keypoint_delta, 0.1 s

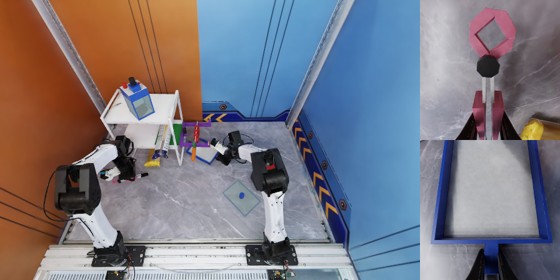R 44 864 599, -53 77 34, 52 -2 86, 14. L -392 825 454, 0 100 0, -29 0 96, 24. Camera 879, 0 76 64, 100 1 0

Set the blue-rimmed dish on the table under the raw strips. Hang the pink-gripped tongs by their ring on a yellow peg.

R499501498504499507489501484 L500500500507500477493500523
